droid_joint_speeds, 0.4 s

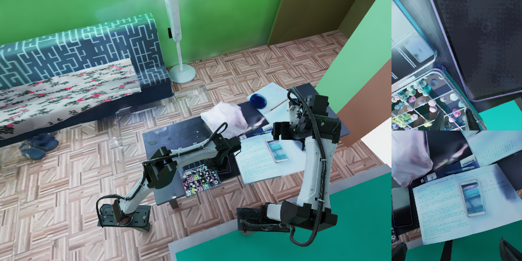R joints -12 78 99 -84 -6 -11, 277 -349 310, 47 1 -88, 2 -100 0, 92. L joints -60 137 119 -74 1 -50, 226 -90 45, -1 1 -100, -17 -99 -1, 19. Camera -142 -20 993, 52 2 -85, 3 -100 -1

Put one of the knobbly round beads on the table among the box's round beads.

[0.00, 0.00, 0.00, 0.00, 0.00, 0.00, 0.00, 0.04, -0.29, -0.10, -0.09, -0.01, -0.03, 0.78]
